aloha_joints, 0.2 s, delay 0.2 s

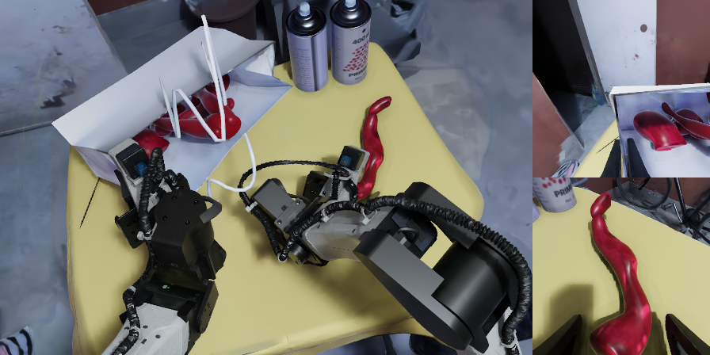R joints 36 117 60 -18 56 70, 380 -124 23, 61 -58 -54, -68 -73 2, 75. L joints -26 81 37 33 -57 0, 387 200 222, 85 52 -10, 50 -85 -16, 6. Camera 9 -10 861, 45 3 -89, -19 -97 -12
[-0.450, 1.419, 0.650, 0.580, -0.991, -0.005, 0.06, 0.636, 2.036, 1.051, -0.310, 0.978, 1.221, 0.80]

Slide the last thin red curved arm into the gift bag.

[-0.450, 1.419, 0.650, 0.580, -0.991, -0.005, 0.00, 0.628, 2.047, 1.047, -0.287, 0.961, 1.213, 0.56]
